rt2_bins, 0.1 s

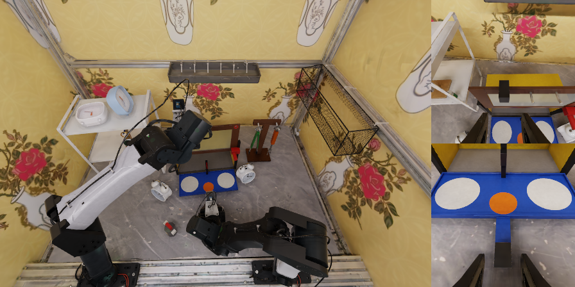R 233 -52 36, 83 10 -55, 12 -99 0, 40. L 363 33 361, 86 10 -50, 10 -99 -2, 39. Camera -63 -63 801, 65 -2 -76, -2 -100 1

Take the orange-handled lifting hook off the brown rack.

0 122 123 139 131 124 128 145 128 128 128 128 128 128 144
